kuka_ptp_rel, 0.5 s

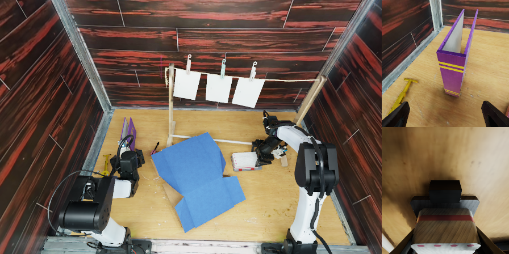R joints 5 121 90 -59 -15 87, 394 -245 39, -3 26 -96, -100 -8 1, 70. L joints -1 91 23 41 -26 -8, 376 366 87, 82 41 -41, 42 -91 -7, 91. Camera -101 53 893, 63 2 -78, 3 -100 0

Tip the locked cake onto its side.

R: PTP_REL {A1 5.07, A2 -10.14, A3 -2.21, A4 0.39, A5 14.40, A6 -3.36}
R: GRIP(29.0)
L: GRIP(91.4)
